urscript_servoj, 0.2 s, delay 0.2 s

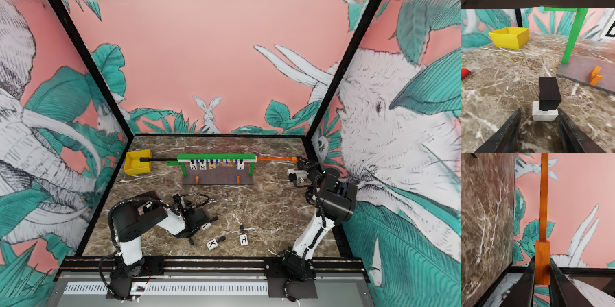R joints -30 115 45 70 -58 -90, 449 -400 158, 88 47 -1, 1 0 100, 18. L joints -59 109 30 7 -68 -72, 271 185 23, 83 43 -35, 47 -88 2, 56. Camera -118 -55 897, 63 -1 -78, 0 -100 1
servoj([-0.5175, 1.9995, 0.7902, 1.2142, -1.0194, -1.5636]) # right
rq_move(205) # right
servoj([-1.0300, 1.9007, 0.5151, 0.1278, -1.1927, -1.2524]) # left
rq_move(99) # left

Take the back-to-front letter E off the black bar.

rq_move(214) # right
servoj([-1.1549, 1.7968, 0.6208, -0.4477, -1.1857, -1.5808]) # left
rq_move(35) # left
